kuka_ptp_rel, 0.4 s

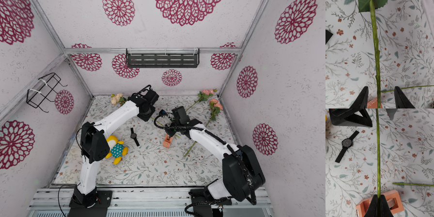R joints 26 89 61 -23 -16 -18, 341 -81 139, 42 51 -75, 77 -64 0, 4. L joints -36 126 119 -62 -15 -90, 433 32 145, 44 0 -90, 74 -56 36, 38. Camera -61 -60 797, 64 -1 -77, -1 -100 0

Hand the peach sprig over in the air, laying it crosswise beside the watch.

R: GRIP(0.0)
L: PTP_REL {A1 -0.02, A2 -0.39, A3 -0.87, A4 0.50, A5 0.02, A6 0.02}
L: GRIP(38.7)
